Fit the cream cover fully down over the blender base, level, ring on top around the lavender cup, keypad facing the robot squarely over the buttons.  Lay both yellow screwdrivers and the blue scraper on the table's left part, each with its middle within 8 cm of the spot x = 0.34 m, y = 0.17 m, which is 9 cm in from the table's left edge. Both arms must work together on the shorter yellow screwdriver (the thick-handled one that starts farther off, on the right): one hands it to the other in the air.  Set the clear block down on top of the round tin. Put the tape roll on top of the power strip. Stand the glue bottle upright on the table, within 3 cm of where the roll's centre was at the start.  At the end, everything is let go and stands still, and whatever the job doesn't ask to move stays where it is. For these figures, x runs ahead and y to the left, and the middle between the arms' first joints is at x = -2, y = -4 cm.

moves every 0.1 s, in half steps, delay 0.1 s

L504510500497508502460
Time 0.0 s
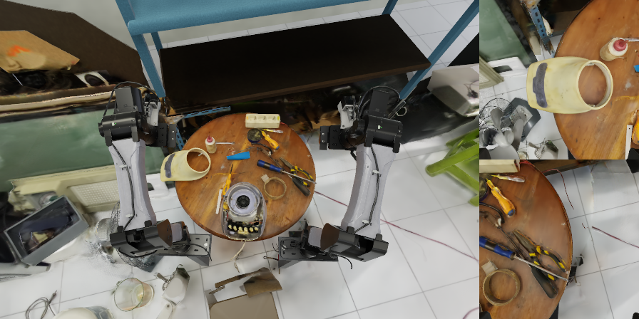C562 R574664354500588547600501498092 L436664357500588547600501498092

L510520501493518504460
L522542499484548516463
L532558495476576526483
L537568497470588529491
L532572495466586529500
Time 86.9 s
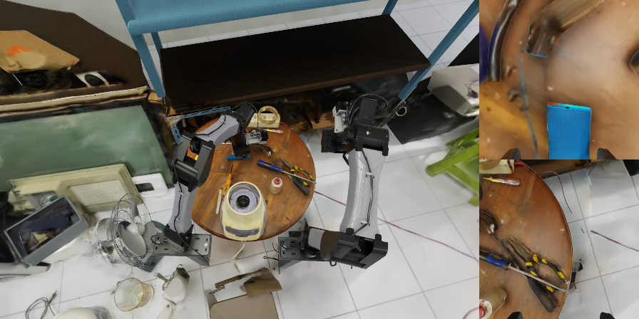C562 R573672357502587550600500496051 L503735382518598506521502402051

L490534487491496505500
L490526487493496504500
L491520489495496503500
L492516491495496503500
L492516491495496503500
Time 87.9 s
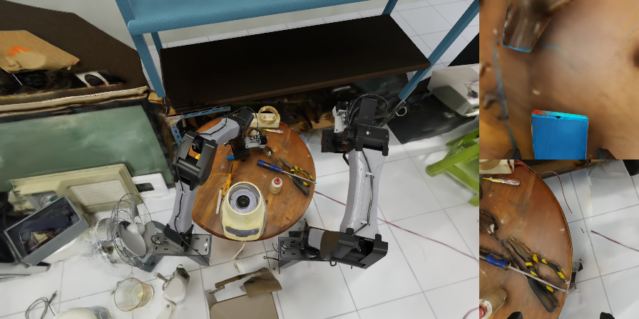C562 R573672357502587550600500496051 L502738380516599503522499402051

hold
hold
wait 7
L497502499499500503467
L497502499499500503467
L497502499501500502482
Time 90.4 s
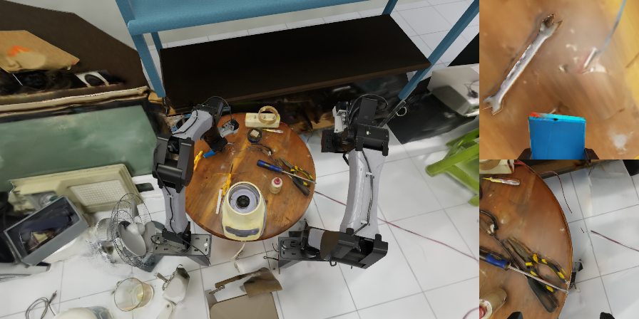C562 R573672357502587550600500496051 L470729383511599505569496428033

L347458536519424501490
L352454547526428501490
L388476554529446502490
L422502552529464502490
L465520539523484503490
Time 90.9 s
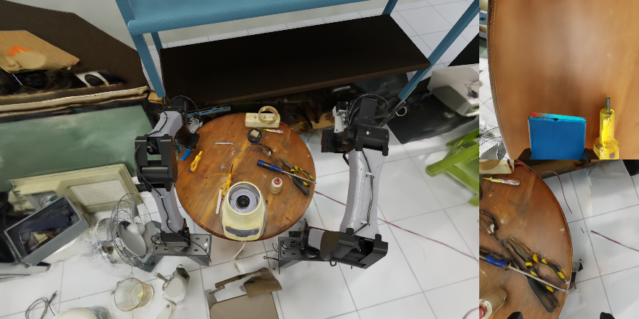C562 R573672357502587550600500496051 L444731387507599511593498463033

L492532530518498503490
L498530517511502503490
L499530505504502502490
L498512508
L497496515506502503490
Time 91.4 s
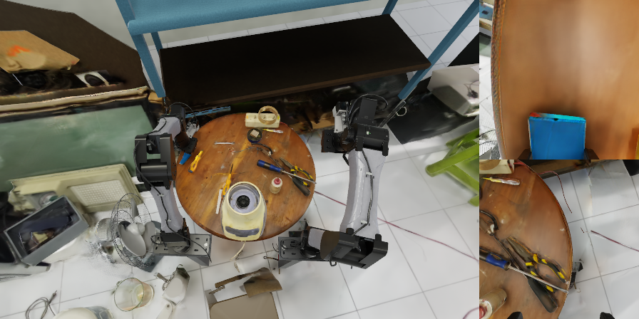C562 R573672357502587550600500496051 L443738386507599512594498465033

L499496514506502503490
L499496514506502503490
L498496513506502503490
L499496514506502503490
L498496513506502503490
L497496511506502503490
L496496509
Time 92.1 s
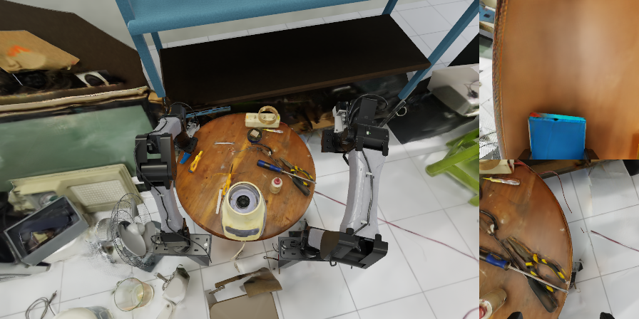C562 R573672357502587550600500496051 L443738387506599513593499464033

L498496504
L498496501
hold
L499496498
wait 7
L499496498500500500514
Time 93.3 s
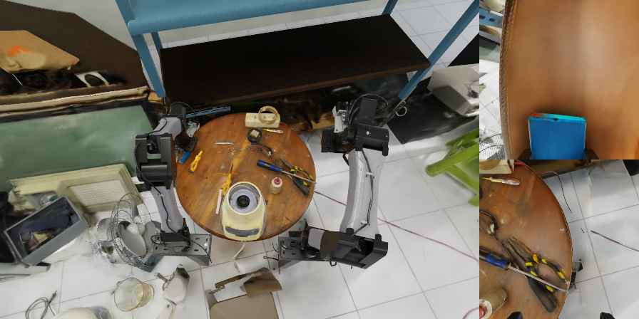C562 R573672357502587550600500496051 L443738388505599514593500464033

L500496500500500500512
L500496500500500500509
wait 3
L498482497
L498466497
L503430482498498497500
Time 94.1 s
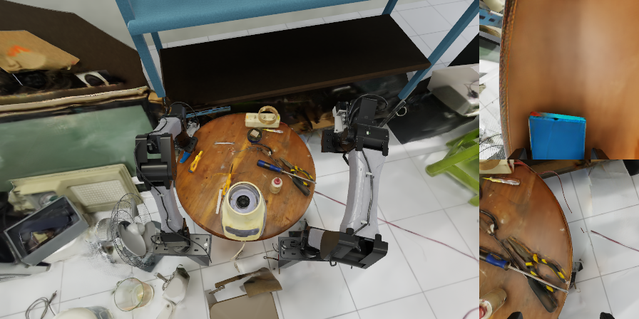C562 R573673357502587550600500496051 L443738388505599514593500464044

L510394469493494492500
L536376451492490486500
L561380434488484479500
L594424404477480472500
L618462389466478466500
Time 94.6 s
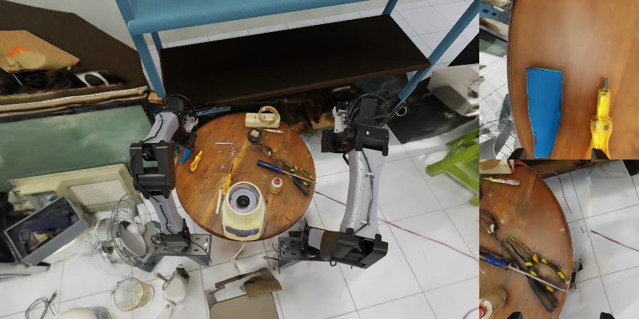C562 R573673357502587550600500496051 L448720381509599512594496467044

L628490377461478465500
L625502369457476465500
L618498376462476467500
L615492387466476466500
L599490403472478472500
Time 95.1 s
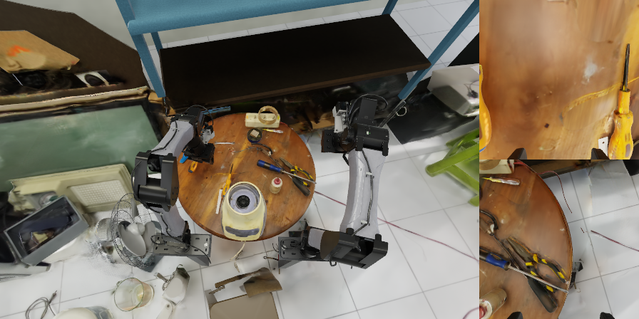C562 R573673357502587549600500496051 L472721357525597493594474477044

L584490418474482476500
L554492441481488483500
L530496457487492489500
L517494474492494493500
L513492483494496494500
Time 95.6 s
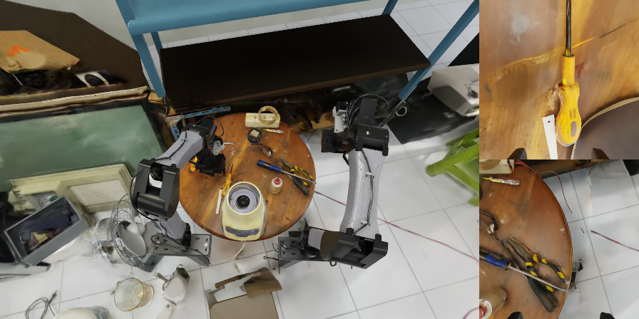C562 R573673357502587549600500496051 L479721349529595487593468483044

L514490487496496493500
L512490488496496493500
L512490488496496493500
L512492488494496494500
L510494490494496494500
